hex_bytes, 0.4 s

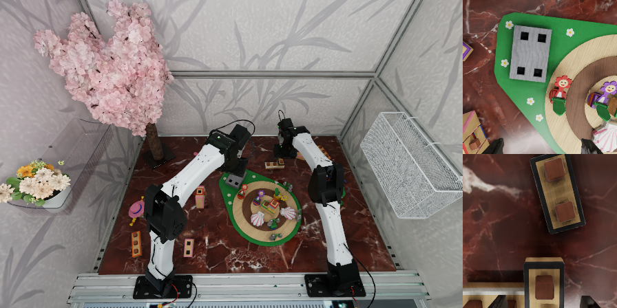R 254 833 680, -2 96 29, 100 0 5, 54. L 17 691 497, 15 94 32, 94 -3 -34, 55. Camera 882, 0 77 64, 100 0 0

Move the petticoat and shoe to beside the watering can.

7F58048D77F47EA7DF68A800800800800800800667
